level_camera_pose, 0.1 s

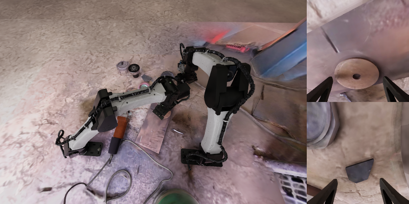R 188 588 399, 0 100 3, 96 -1 29, 75. L 53 587 209, 0 100 0, 69 0 72, 90. Camera 626, -2 91 41, 100 3 0
R547647350500600503596499529075 L513647302500600500569500572090

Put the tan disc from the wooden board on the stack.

R547647350500600504596499529075 L512653302496600497569505572090
